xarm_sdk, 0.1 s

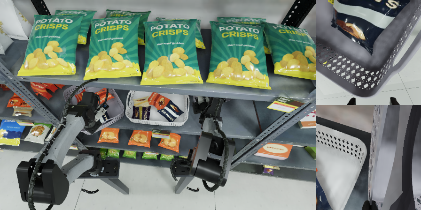R 322 -269 130, 86 17 -48, 24 -97 8, 3. L 184 270 116, 27 31 -91, -53 -74 -41, 35. Camera -197 -61 865, 55 0 -84, -1 -100 -1
right.set_servo_cartesian([321.8, -268.5, 129.8, 170.7, -60.8, 21.9])
right.set_gripper_position(24)
left.set_servo_cartesian([183.8, 270.4, 115.9, -155.6, -2.1, -36.8])
left.set_gripper_position(321)

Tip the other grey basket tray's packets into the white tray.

right.set_servo_cartesian([300.9, -277.2, 145.3, 160.3, -57.0, 37.3])
right.set_gripper_position(0)
left.set_servo_cartesian([184.4, 265.4, 120.4, -153.3, 3.8, -43.7])
left.set_gripper_position(331)
